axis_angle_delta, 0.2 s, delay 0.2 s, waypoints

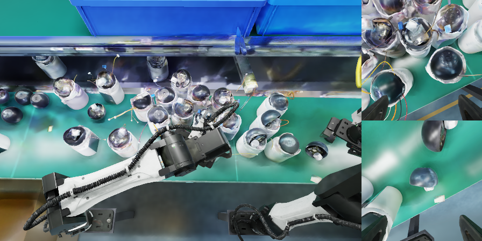R 254 -555 159, 5 -4 -100, -58 -81 0, 93. L 233 -81 204, 47 -20 -86, -44 -90 -4, 90. Camera 43 -33 825, 39 1 -92, 1 -100 0

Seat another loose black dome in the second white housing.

right position: 0.0 0.0 0.0; rotation: 0.00 0.55 0.83 0.4; gripper: 9.4
left position: -0.1 1.3 0.8; rotation: -0.98 0.03 0.21 1.2; gripper: 9.0
